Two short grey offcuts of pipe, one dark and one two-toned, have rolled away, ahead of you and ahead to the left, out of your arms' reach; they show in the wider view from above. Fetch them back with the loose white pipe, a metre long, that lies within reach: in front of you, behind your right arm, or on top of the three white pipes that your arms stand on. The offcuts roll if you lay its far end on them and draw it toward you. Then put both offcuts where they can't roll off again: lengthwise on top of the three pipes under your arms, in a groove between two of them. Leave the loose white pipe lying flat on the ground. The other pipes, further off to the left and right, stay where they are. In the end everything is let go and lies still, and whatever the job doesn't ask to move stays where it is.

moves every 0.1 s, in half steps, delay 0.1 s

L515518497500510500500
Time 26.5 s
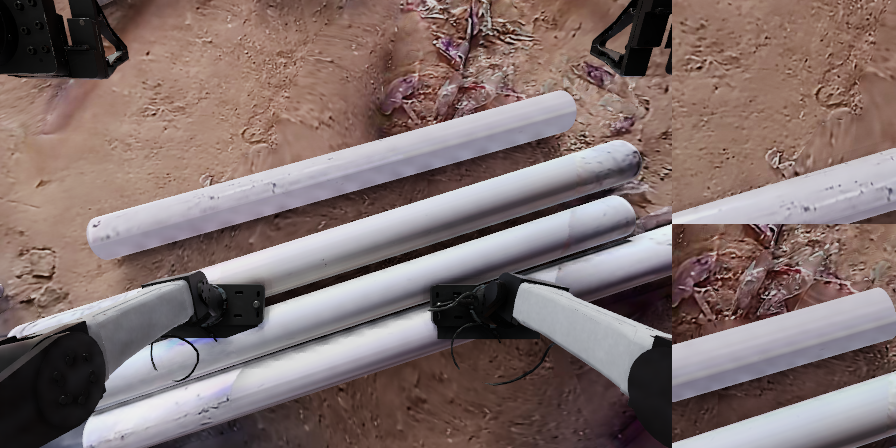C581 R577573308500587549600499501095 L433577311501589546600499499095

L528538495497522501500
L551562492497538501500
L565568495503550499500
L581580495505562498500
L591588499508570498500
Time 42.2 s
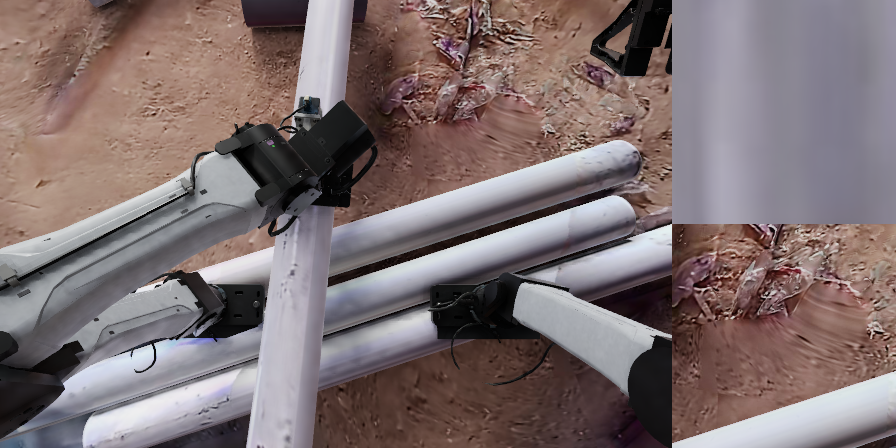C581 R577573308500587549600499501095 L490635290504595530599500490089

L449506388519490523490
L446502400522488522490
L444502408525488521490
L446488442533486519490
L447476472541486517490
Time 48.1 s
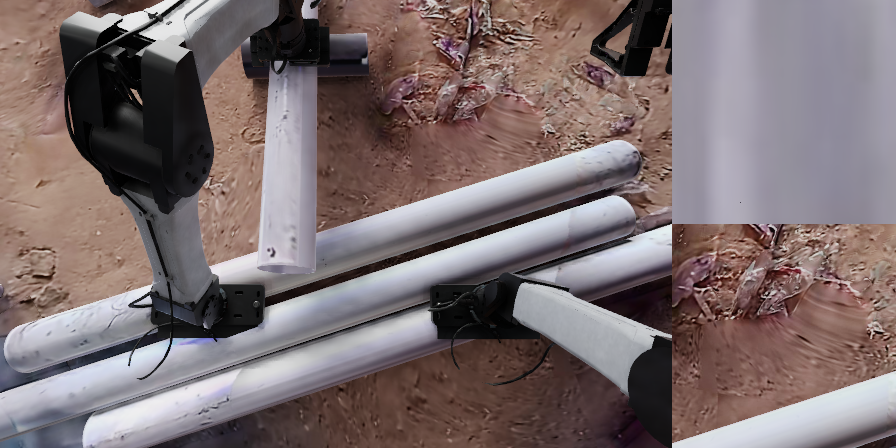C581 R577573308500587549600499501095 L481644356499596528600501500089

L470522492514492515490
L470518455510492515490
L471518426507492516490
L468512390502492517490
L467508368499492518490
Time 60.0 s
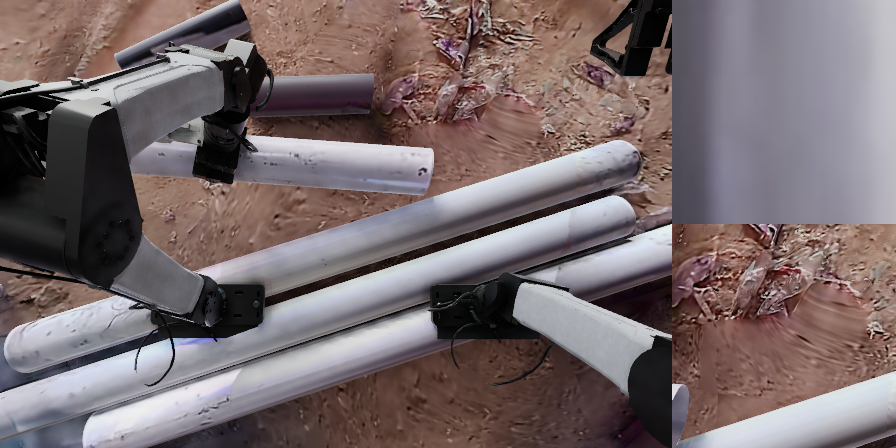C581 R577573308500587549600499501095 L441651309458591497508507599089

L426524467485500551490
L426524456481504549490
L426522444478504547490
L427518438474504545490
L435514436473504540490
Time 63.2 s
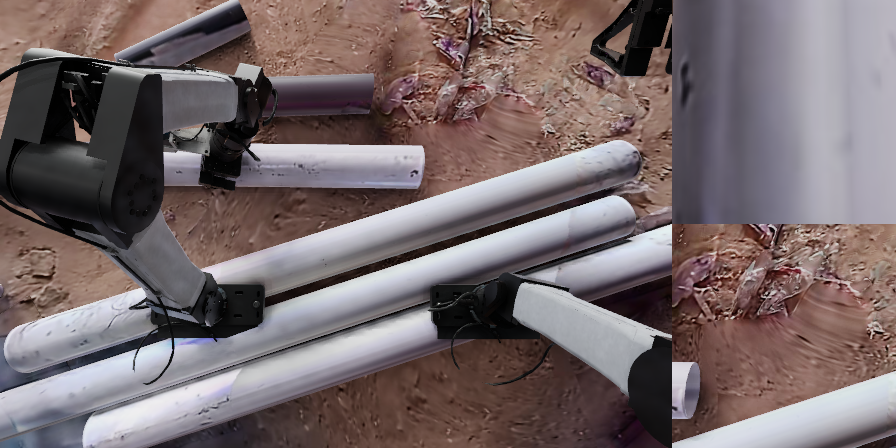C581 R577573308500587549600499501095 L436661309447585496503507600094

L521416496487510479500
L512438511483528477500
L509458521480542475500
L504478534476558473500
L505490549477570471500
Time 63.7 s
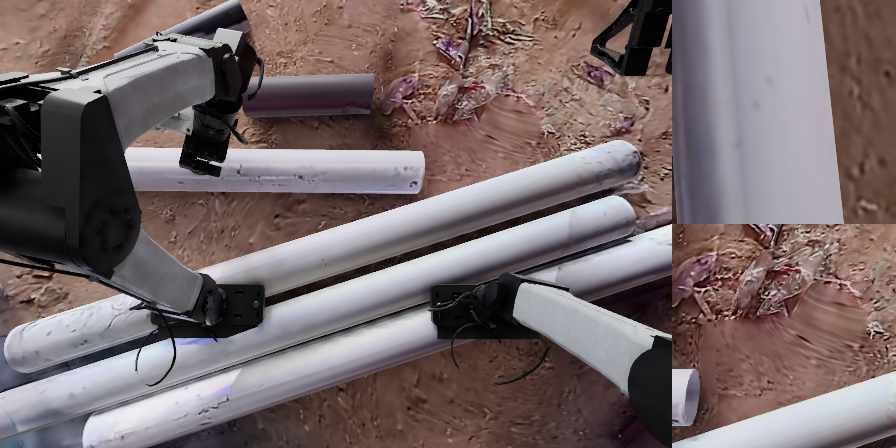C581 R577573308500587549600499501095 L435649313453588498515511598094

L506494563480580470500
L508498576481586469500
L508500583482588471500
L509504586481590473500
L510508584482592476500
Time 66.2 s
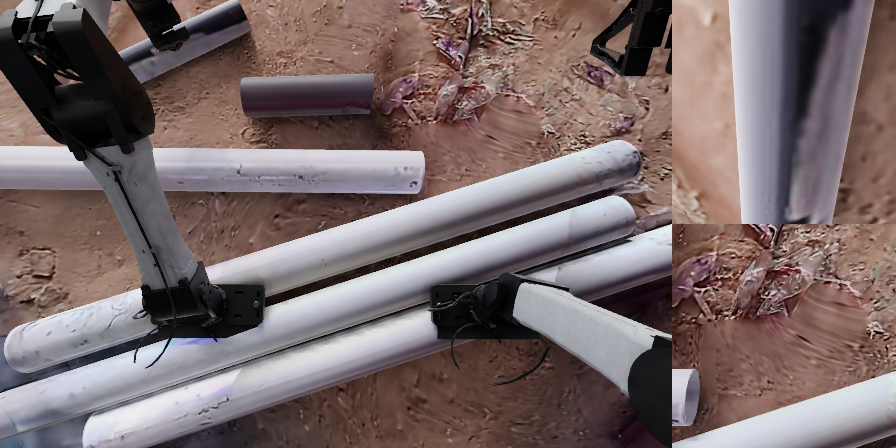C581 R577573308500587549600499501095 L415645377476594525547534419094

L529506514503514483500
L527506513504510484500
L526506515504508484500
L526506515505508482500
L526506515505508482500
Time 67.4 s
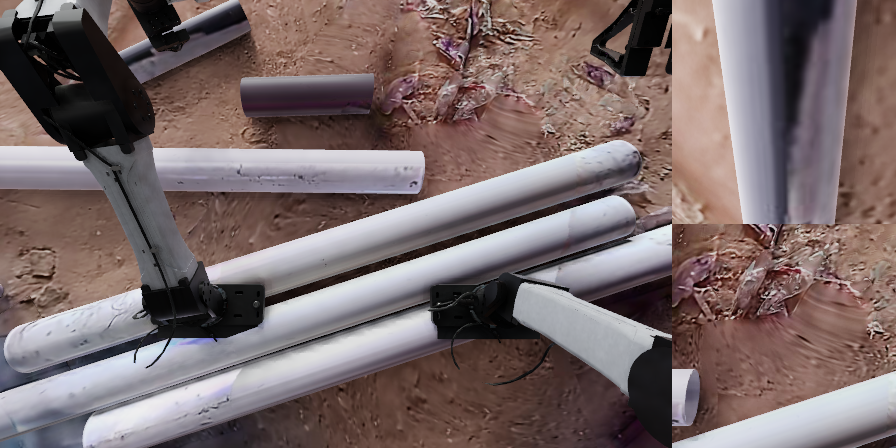C581 R577573308500587549600499501095 L416646377479594525543532416094

L520504514505504487500
L520504514505504487500
L520504514505504487500
L520504514505504487500
L518504513504504489500
L515504513504504489500
L515504513503504490500
L514502512503504490500
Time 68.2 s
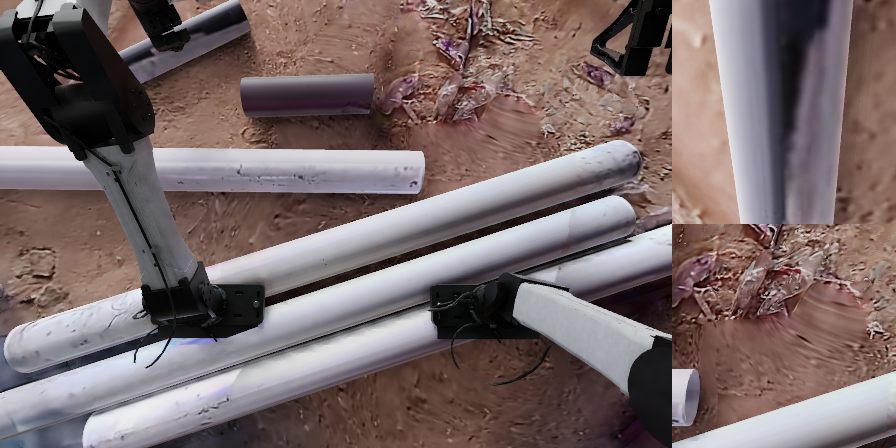C581 R577573308500587549600499501095 L416646378480595526543532416094

L515502511505504491500
L516502509503504490500
L514502508503504490500
L514514512503502490500
L512524516503502490500
L509544521503500490500
L506558526505500491500
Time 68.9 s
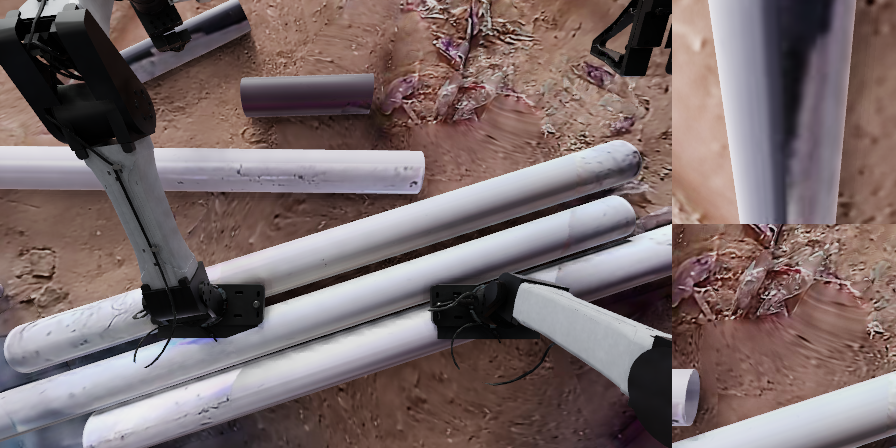C581 R577573308500587549600499501095 L416648378480595525543532416094

L504562530505500491500
L503558531507498492500
L503554531508500491500
L501544535509500492500
L504524534511500493500
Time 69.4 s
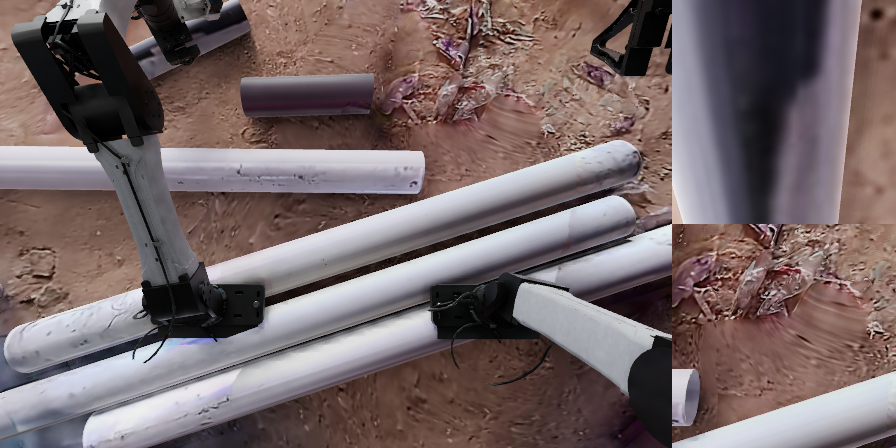C581 R577573308500587549600499501095 L415660380481595523544529415094

L505518532511500493500
L508516530509500492500
L507518529509502492500
L507520525508502491500
L507516520507502492500
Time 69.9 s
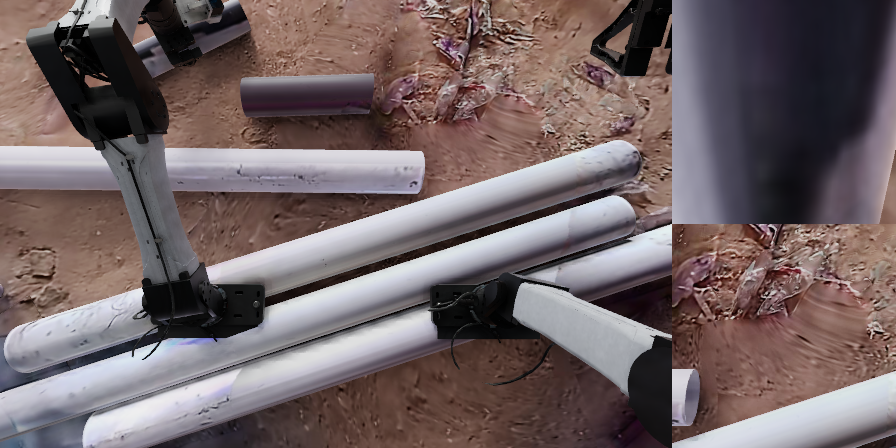C581 R577573308500587549600499501095 L414665382480595524544531416094

L509514521507502492500
L509512524508502491500
L509514524507502492500
L510514522507502492500
L511510518507502492500
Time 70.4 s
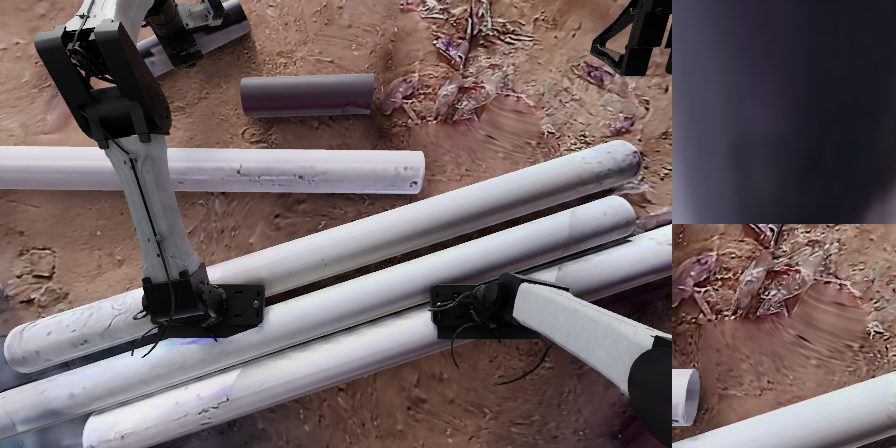C581 R577573308500587549600499501095 L413668383480595524545531416094

L512506516505502491500
L512502516507502492500
L511502513507502492500
L512504511505502491500
L513504510505502491500
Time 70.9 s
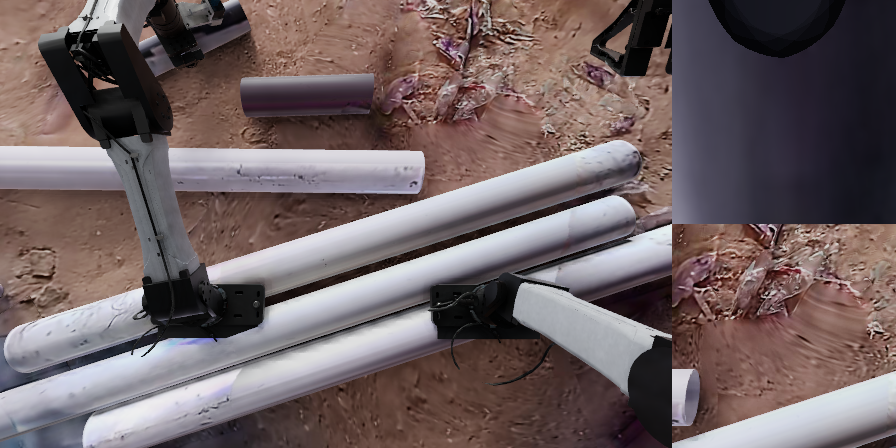C581 R577573308500587549600499501095 L413669384480595525545532416094

L511504509503502490500
L511504509503502490500
L511504509503502490500
L514504508503502490500
L514504508503502490500
L512504507504502493500
L510504506504502493500
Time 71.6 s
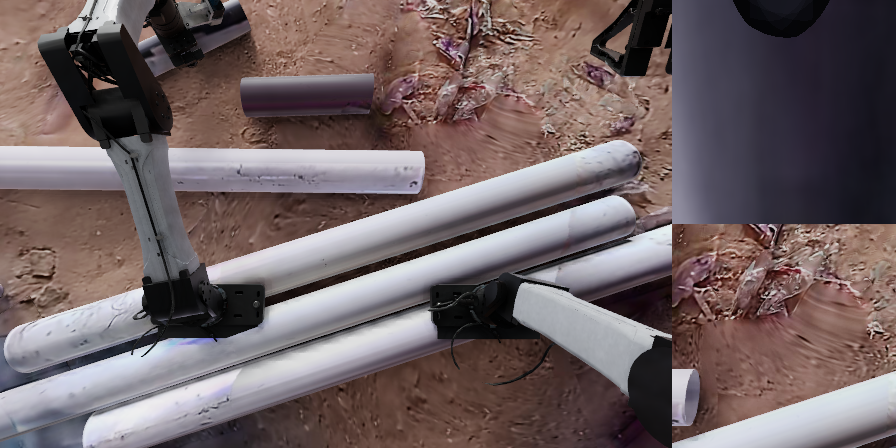C581 R577573308500587549600499501095 L413669385481595526545532416094

L509504508503502495500
L510504506501502494500
L509504505501502494500
L510504503501502494500
L510504503501502494500
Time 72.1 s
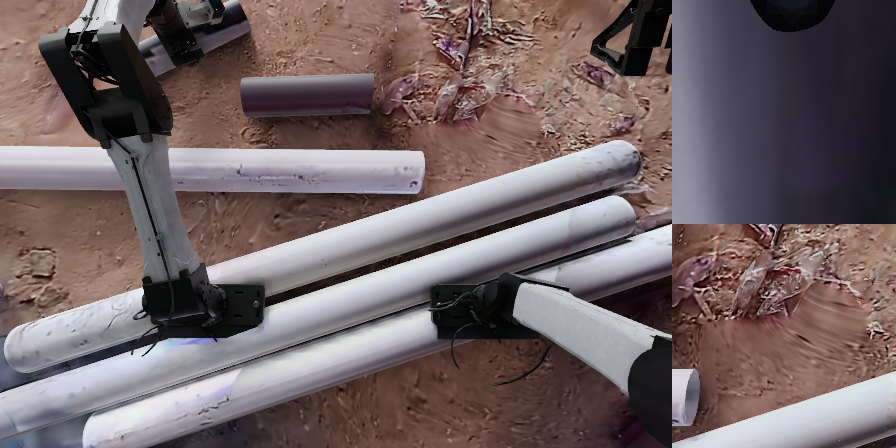C581 R577573308500587549600499501095 L414669385481595527545532417094

L510504503501502494500
L510504503501502494500
L510504503501502494500
L510504503501502494500
L508504502
L506504501
L503502502
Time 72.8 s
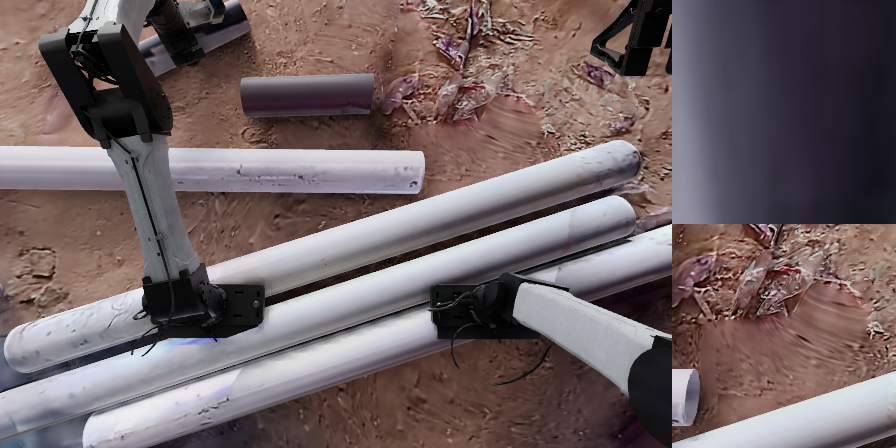C581 R577573308500587549600499501095 L415669385484595527545532416094

hold
hold
hold
L500502500500500500460
L500502500500500500460
L500500500500500500460
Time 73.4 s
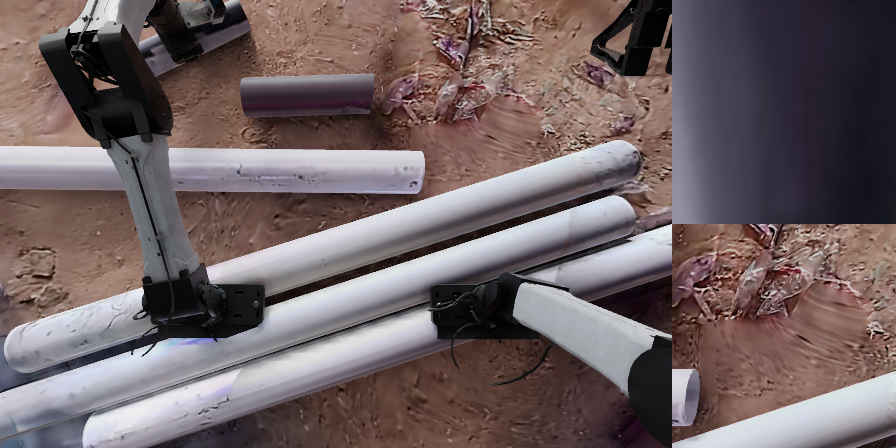C581 R577573308500587549600499501095 L415669385484595527545531416074

L500500500500500500460
L500500500500500500460
L500500500500500500460
L504482493
L507462488
L516432472
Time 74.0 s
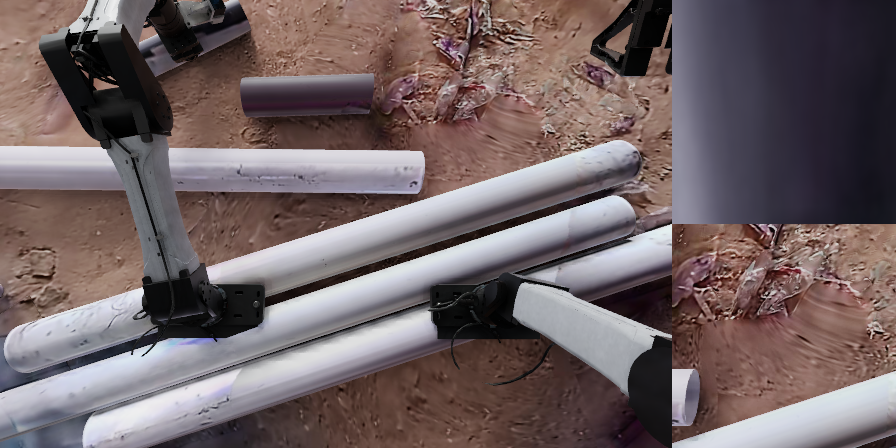C581 R577573308500587549600499501095 L415669386484595527545532416070

L525400459
L544370438498500499490
L558344434503502499490
L584334421507504499490
L601340408508504498490
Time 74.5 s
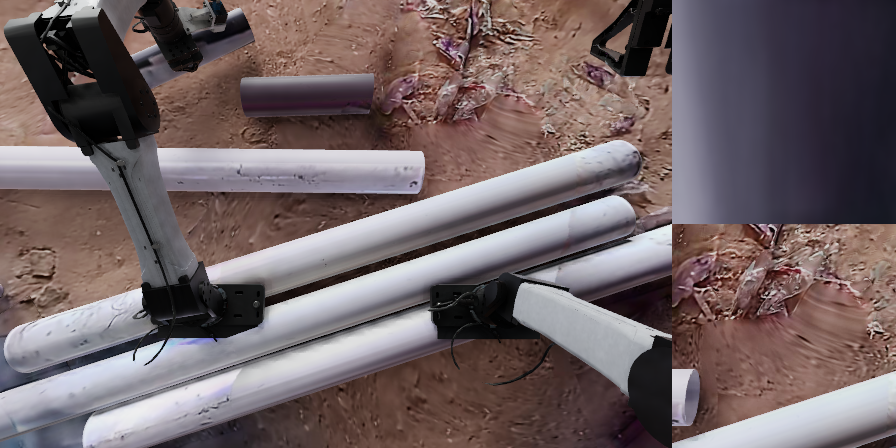C581 R577573308500587549600499501095 L420660372486597518545523414070

L610364388506504497490
L611390377502502497490
L611410370500500496490
L610422367500500496490
L609430362498500495490
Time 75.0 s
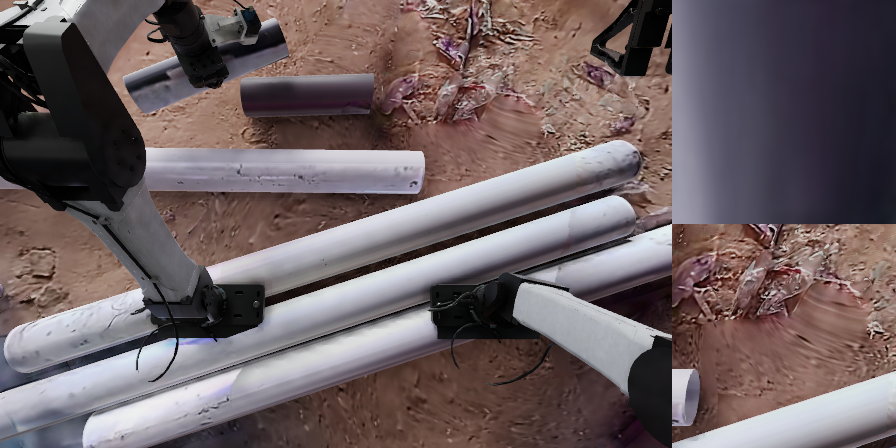C581 R577573308500587549600499501095 L443642348489598516540519410070

L608436359498498495490
L607444356498498495490
L606454353497496494490
L605462348496496495490
L602466349494496494490
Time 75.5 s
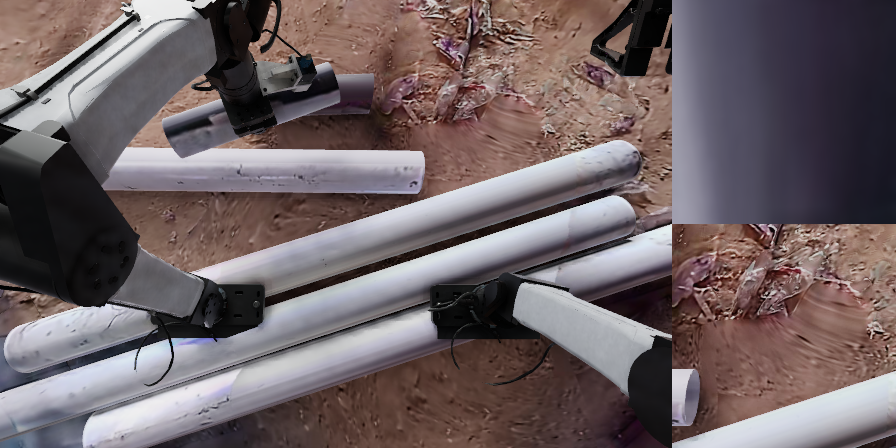C581 R577573308500587549600499501095 L467634321493599512534514407070

L601470346494494494490
L597474346492492493490
L595476345491490495490
L592476345491490495490
L591476347490490497490
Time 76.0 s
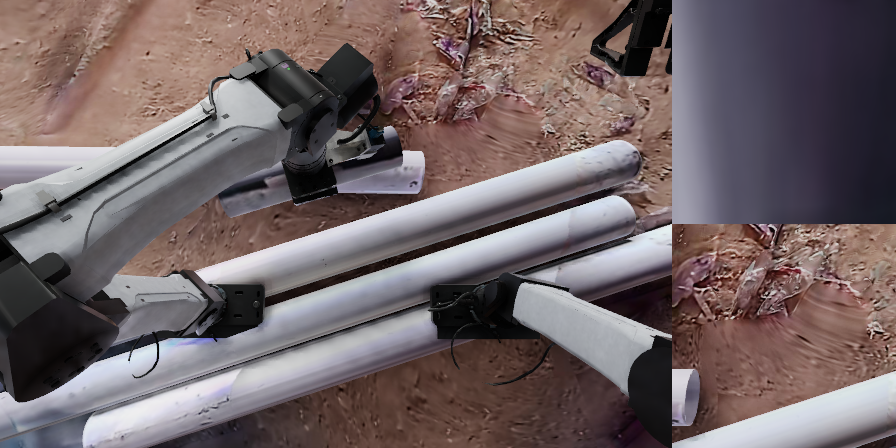C581 R577573308500587549600499501095 L491632291496600507528507404070

L590472349491488495490
L585476367493488496490
L582484383493486496490
L560510415495486497490
L540528438497486498490
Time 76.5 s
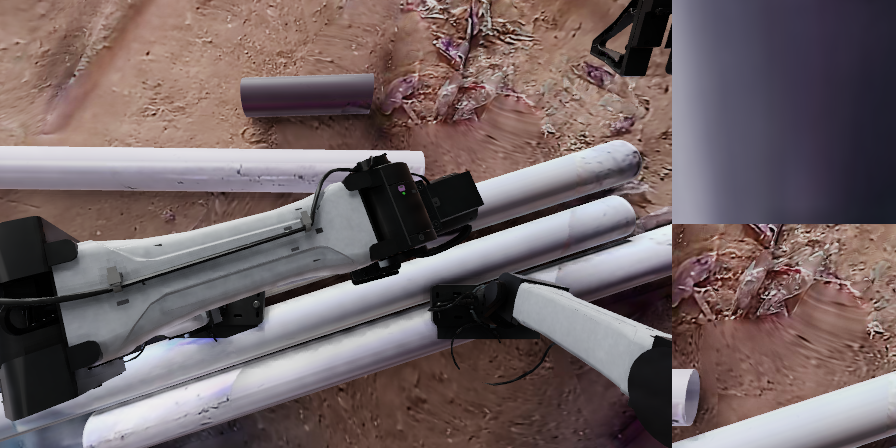C581 R577573308500587549600499501095 L512631262498600500524501403070

L521542468499488497490
L509556489502490497490
L499558497502492497490
L500552500502496497490
L506538501504498493490
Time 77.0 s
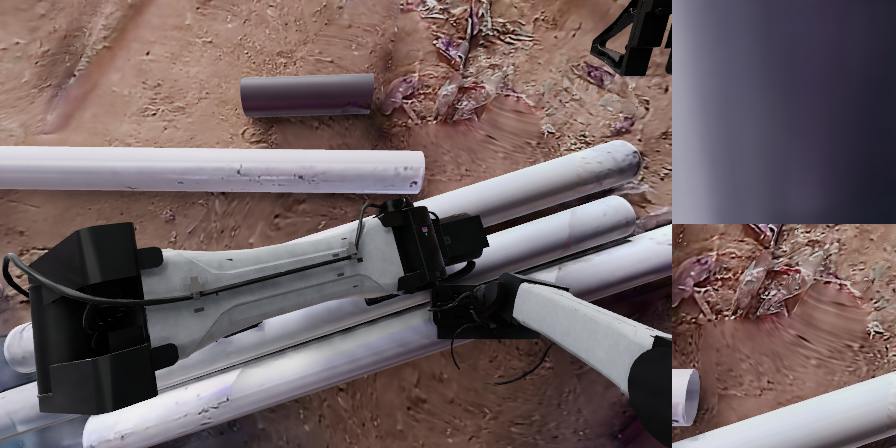C581 R577573308500587549600499501095 L514641256496600498529499404070

L509532500504498493490
L504524500503498495490
L502518501
L500510500
hold
